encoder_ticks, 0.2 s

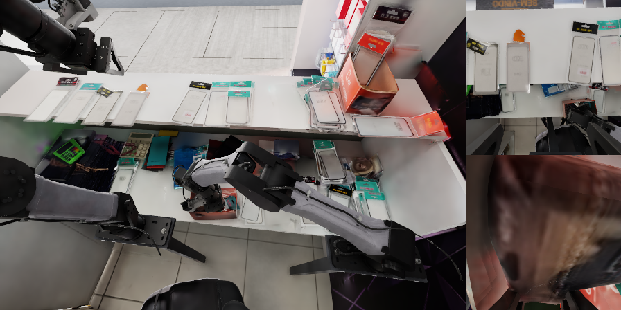R joints 72 166 122 -54 4 -41, 154 123 -277, 1 -16 -99, 93 37 -5, 35. L joints 12 77 100 -85 7 11, 274 349 222, 47 -1 -88, -2 -100 1, 89. Camera -83 -8 474, 52 11 -84, 12 -99 -6
2862,3937,3437,1437,2089,1581,35,2186,2922,3183,1079,2130,2177,89

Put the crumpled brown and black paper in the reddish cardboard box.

2861,3936,3434,1429,2094,1580,48,2186,2922,3183,1079,2130,2177,90
